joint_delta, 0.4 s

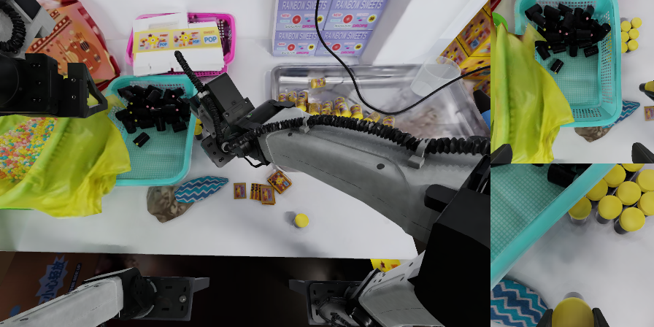R joints 42 103 72 -26 -1 -2, 329 79 100, 38 39 -84, 71 -71 -1, 31. L joints 14 78 98 -83 7 12, 281 278 304, 47 0 -88, 0 -100 0, 94. Camera 57 0 554, 44 2 -90, 2 -100 -2

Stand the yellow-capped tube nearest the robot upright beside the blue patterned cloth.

R649339317521580620494
